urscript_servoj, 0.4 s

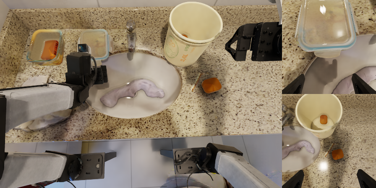R joints -12 66 85 -73 -6 -10, 265 -266 300, 58 -1 -82, -1 -100 1, 90. L joints -13 93 31 17 -10 -10, 373 180 30, 72 3 -69, 3 -100 -1, 84. Camera 54 3 564, 35 -4 -94, -5 -100 2
servoj([-0.2110, 1.1565, 1.4770, -1.2828, -0.1118, -0.1727]) # right
rq_move(11) # right
servoj([-0.2190, 1.6290, 0.5466, 0.3032, -0.1783, -0.1685]) # left
rq_move(29) # left

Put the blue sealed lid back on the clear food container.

rq_move(10) # right
servoj([-0.2164, 1.7723, 0.5810, 0.4861, -0.2120, -0.1820]) # left
